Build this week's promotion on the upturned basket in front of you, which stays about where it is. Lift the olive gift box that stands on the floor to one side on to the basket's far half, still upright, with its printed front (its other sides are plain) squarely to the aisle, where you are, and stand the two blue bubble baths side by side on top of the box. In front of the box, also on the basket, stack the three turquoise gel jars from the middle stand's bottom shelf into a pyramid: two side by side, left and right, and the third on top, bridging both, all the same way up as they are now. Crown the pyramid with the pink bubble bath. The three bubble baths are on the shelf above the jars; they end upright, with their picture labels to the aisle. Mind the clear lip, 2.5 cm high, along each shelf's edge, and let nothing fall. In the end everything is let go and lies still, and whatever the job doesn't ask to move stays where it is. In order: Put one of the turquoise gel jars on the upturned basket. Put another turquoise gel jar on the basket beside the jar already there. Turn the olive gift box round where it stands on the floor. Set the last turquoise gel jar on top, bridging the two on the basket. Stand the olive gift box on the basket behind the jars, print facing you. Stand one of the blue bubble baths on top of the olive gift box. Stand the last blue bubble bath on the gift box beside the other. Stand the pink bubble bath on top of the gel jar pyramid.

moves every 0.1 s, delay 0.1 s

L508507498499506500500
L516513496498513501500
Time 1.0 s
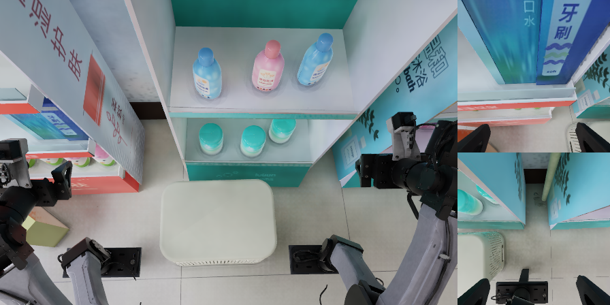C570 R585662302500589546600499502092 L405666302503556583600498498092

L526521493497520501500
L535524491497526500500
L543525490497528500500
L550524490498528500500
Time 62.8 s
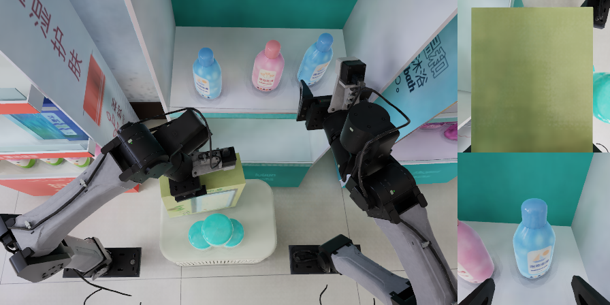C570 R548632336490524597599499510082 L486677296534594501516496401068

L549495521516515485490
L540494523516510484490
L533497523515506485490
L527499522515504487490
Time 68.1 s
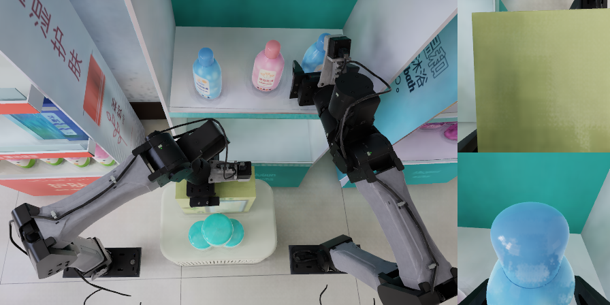C570 R547638352491525596599499510073 L495689298538592499499500400091

R499499500500500500471
R500499499500500500474
R501499499500500500474
R501499499500500500474
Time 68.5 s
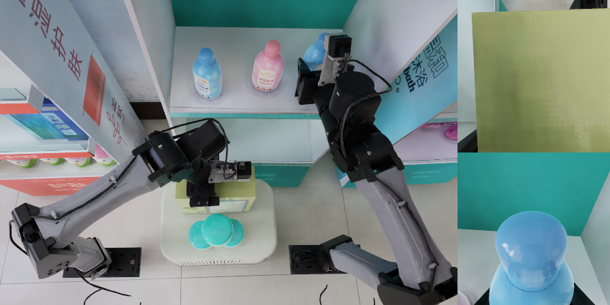C570 R547637352490525596599499510060 L495689298538592499499500400091

R500492499
R500484499
R500470499
R501458498
R501466496
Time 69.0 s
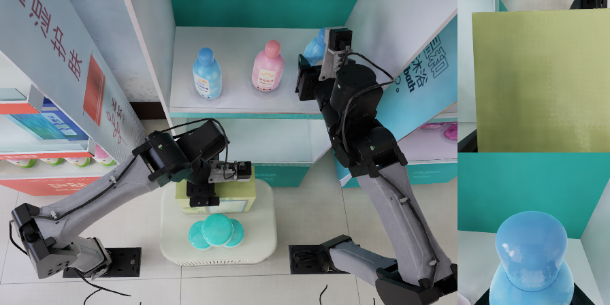C570 R546633353491526596599498510060 L495689298538592499499500400091

R502481495
R502499496
R502503497
R501499498
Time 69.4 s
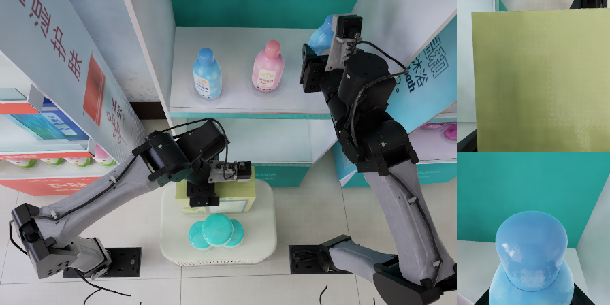C570 R547627353490525596599498510060 L495689298538593499499500400091

R501497498
R501496498
R501496499
R501496499
R501496499
R501496499
R501497499
R501496499
R500497499
R500497499 L495488499
R500497499 L490476499
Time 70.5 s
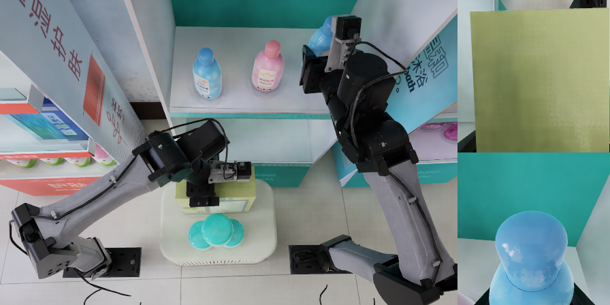C570 R547627353491526596599498510060 L495689297538593499499499400091

R495494485 L485467497501499499500
R490491472 L482466495500499498500
R489490467501501501490 L479475495
R490493461499503500490 L476471495500497496500
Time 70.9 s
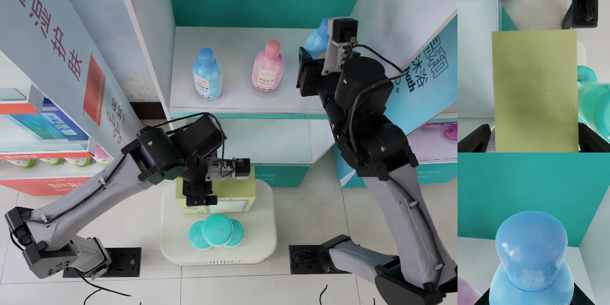C570 R543625349488524596599498513060 L493681297539592499499499400091

R494498460498506500490 L474464493501495493500
R492503460496507499490 L473458492502494489500
R490506460496508499490 L477460492502494489500
R491507461496509499490 L481468493502494490500
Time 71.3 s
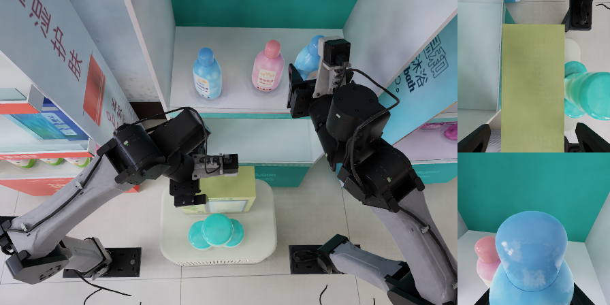C570 R536621336485522596599497516060 L487673295543590501503499400091

R492507462496510499490 L485476494501494491500
R491509465497511498490 L482475496501492489500
R490511467498512498490 L477470497501489487500
R492514474498512497490 L476471497501489486500
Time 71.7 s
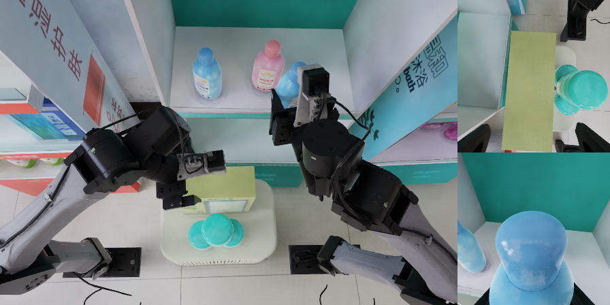C570 R527621323484523596599498517060 L483665294551586504508500400091

R493517482498513496490 L476468500502488484500
R493520488498513494490 L475468503502488483500
R485524487499511493490 L480472507503489484495
R479526484500510493490 L485476507504491486495
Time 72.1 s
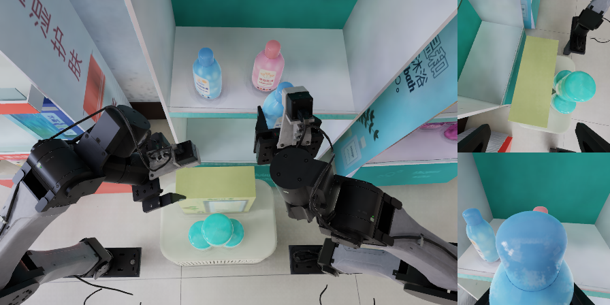C570 R521623315488523597599499513060 L475656293561579513521500402091

R482524486500510493490 L492483505503495489500
R482525487501510493490 L491480508504494488495
R482525487502510493490 L486476512505492486500
R481525486503509492490 L483470512507491484500
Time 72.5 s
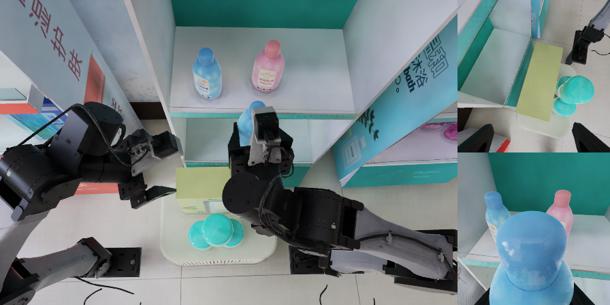C570 R510629310489524597599499511060 L471652295566573518528498404084

R479527486503509492490 L480466511509490482500
R478528487504509491490 L481465511509491482500
R480527488505509491490 L481466512509491482500
R481528489506508490490 L482466513510492483500
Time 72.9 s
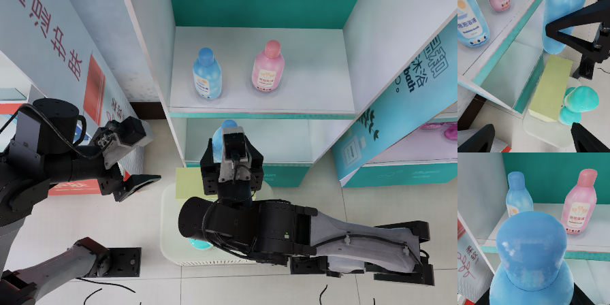C570 R498637305491525596600500509060 L464644299572562530540499408083

R482528490506507490490 L483464513511492483500
R483526490507506489490 L483464512511492483500
R485525491507506490490 L490471506510496487500
R490524492507505490490 L496479501509499491500
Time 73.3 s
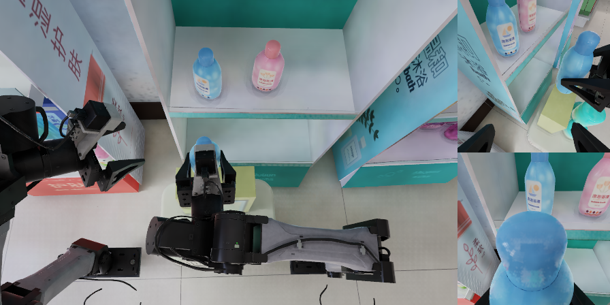C570 R488646301493526596600501507060 L457636304575551542550497413083

R494522494507505490490 L501486498507501495500
R499517496508504489490 L501489500506500496500
R502514498508504490490 L499490501506500497500
R505512498507503489490 L499491501506500497500
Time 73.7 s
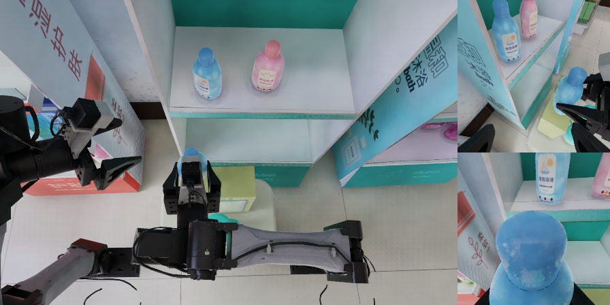C570 R482653299494528596600505505060 L457634303577547542549497413083

R506512499507503489490 L499492500505500498500
R506514499507502488490 L500495500504500499500
R505517499507502487490 L500498501
R505519499506502486490 L500501502
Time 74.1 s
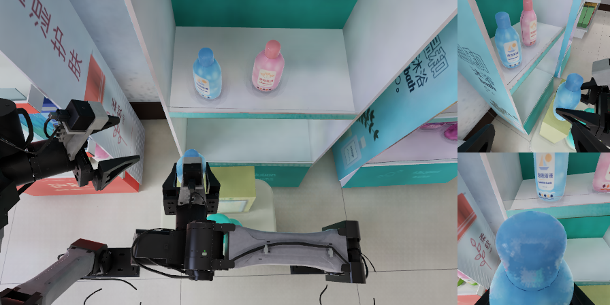C570 R482654298494528596600508504060 L457632303578543545549500413083

R505517499506502488490 L500502501
R505516499506501487490
R505516498506501486490
R507512498506501486490
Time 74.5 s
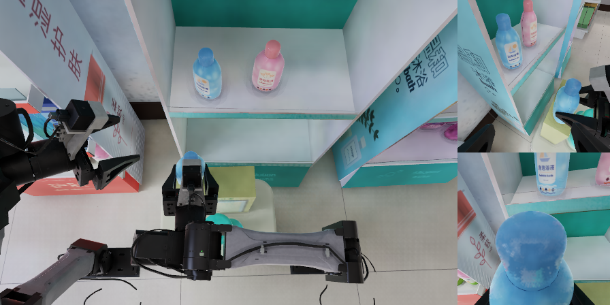C570 R481657298494528596599509504060 L457632304579543545549501413083

R508509498506501486490
R508509499506502486490
R509509499506502486490
R509508500506502486490
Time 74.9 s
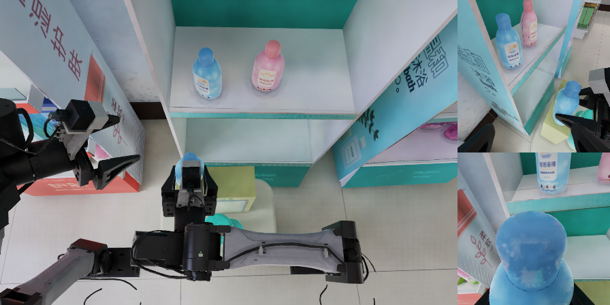C570 R480658298494527596599510504060 L457632304579543545549501413083

R509506500505501487490
R509502501504501489490
R508498501503501492490
R506497501502501494490
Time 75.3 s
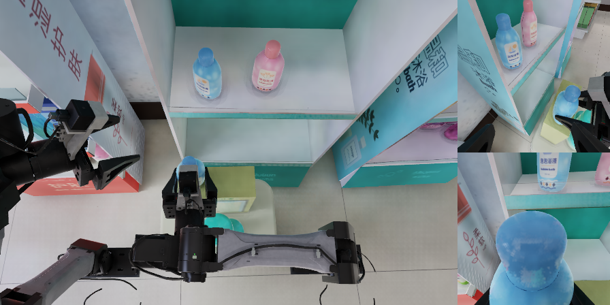C570 R481660298497524597600502503060 L457632304579543545549501413083

R503498500501500497490
R501498500
R500497500
R500497500
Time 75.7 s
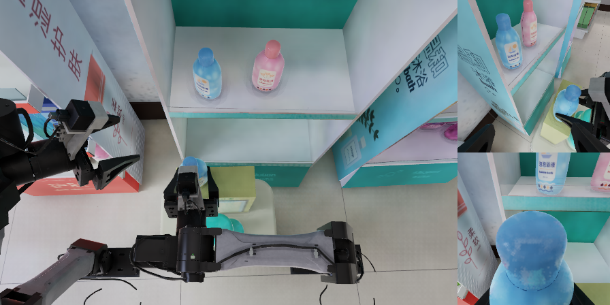C570 R482661298498523597600497503060 L457632304579543545549501413083

R500498500
R500498500
R500498500
R500498500
R500498500
R501498500
R501498500
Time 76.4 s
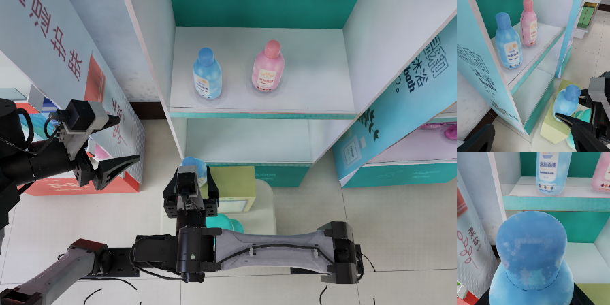C570 R482660298498523597600497503060 L457632303578543545549500413083

R502498500
R502498500
R502499500
R502502500
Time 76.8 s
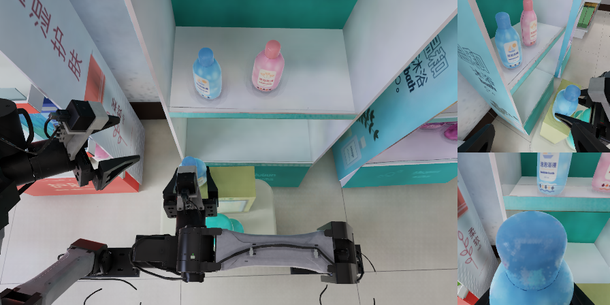C570 R482660298498523597600497503060 L457632303578543545549500413083

R502505500
R501509500
R499511500
R498511500498500500490
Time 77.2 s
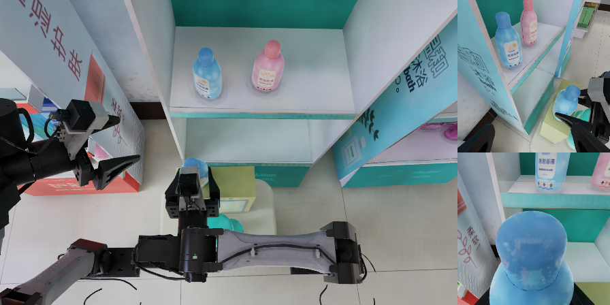C570 R483662298498522597600497503060 L457632303578543545549500413083

R497513499497500498490
R497513499497500498523
R497513499497500498523
R497512499497500498520
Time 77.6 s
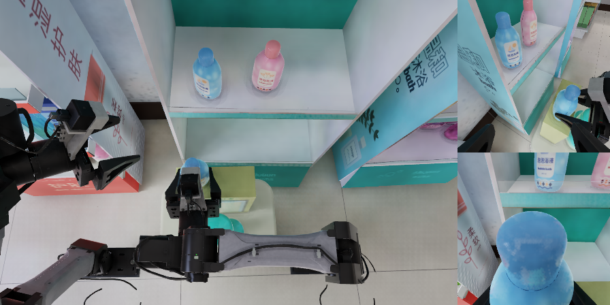C570 R483662298498522597600498503071 L457632303578543545549500413083

R497512499497500498500
R497512499497500498500
R497512499497500498500
R497506500498498499500
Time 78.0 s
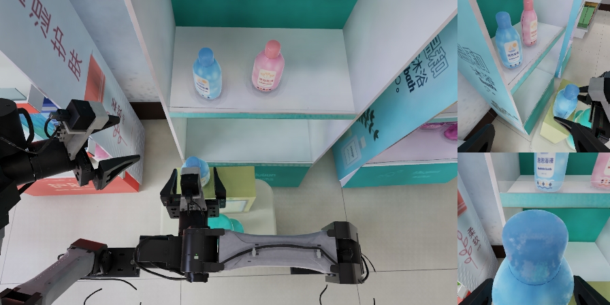C570 R483662298498522597600499503082 L457632304578543545549500413083

R497499500500496499500
R497498500500493499500
R498494500499492501500
R497491500499490503500
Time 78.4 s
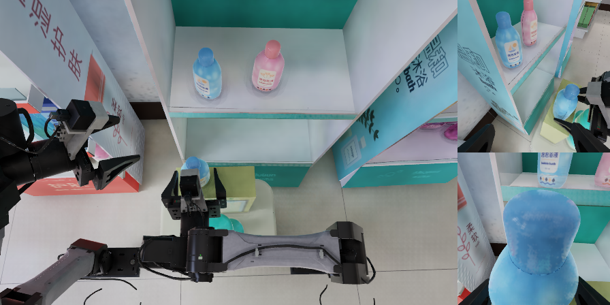C570 R484664298495522598600495506082 L457632304578543545549500413083

R493492501498489503500
R490497501498487502500
R488497501498485502500
R487496501498483502500
